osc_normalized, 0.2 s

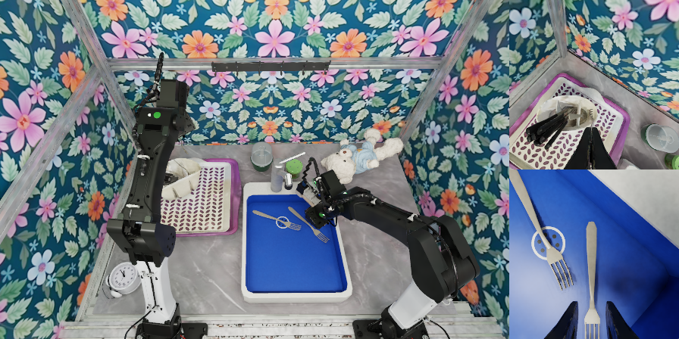R 342 -124 71, 31 26 -91, 63 -77 -1, 27. L 500 310 339, 68 29 -68, 52 -84 16, 2. Camera -109 70 892, 63 0 -78, -1 -100 -1

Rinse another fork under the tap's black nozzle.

[0.000, 0.000, 0.000, 0.000, 0.000, 0.000, 0.41, -0.001, 0.005, 0.002, 0.000, 0.000, 0.000, 1.00]
